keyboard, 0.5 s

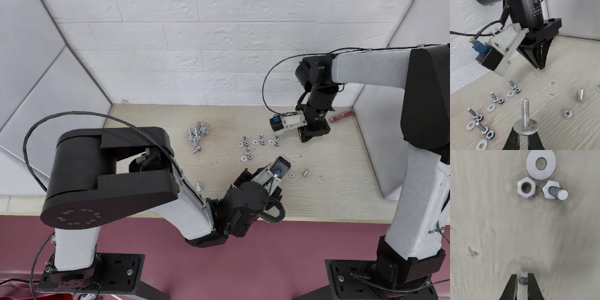R 231 543 449, -1 100 2, -12 -2 99, 11. L 110 498 315, 52 18 84, 78 30 -55, 9. Camera 569, -1 80 60, 100 1 0

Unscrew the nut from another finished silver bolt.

R> a1 f2 s1 j1 x11 L> x9
